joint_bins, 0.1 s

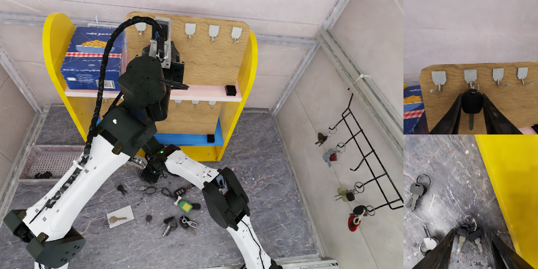R joints 41 139 110 -40 -11 -26, 396 77 14, 15 37 -91, 93 -36 1, 58. L joints -42 118 140 -12 -35 7, 472 5 553, 98 -12 14, -11 -99 -2, 33. Camera 1 2 861, 57 -16 -81, -9 -99 14

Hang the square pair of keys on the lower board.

128 128 127 128 128 128 162 128 128 128 128 128 128 75
